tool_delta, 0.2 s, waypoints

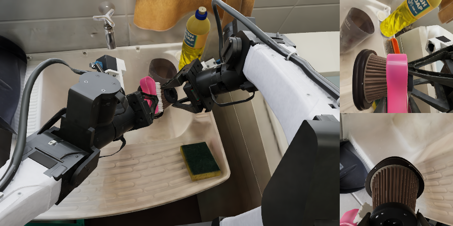R 52 468 297, -69 72 12, 58 64 -50, 46. L 1 450 265, 54 49 69, 72 -69 -7, 22. Camera 870, 9 88 47, 99 -10 0

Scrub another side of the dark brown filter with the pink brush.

R500497499501500499455 L503512504500500498478
